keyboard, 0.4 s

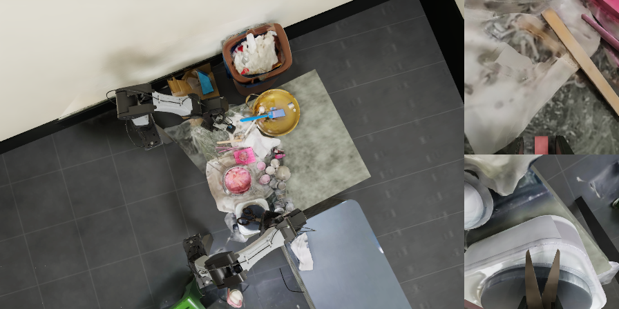R 128 1419 -168, -22 97 4, -24 -2 -97, 16. L -43 1474 227, 42 87 -26, -52 0 -85, 26. Camera 1489, 0 100 7, 100 0 0

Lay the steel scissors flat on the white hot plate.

R> x16 L> x3
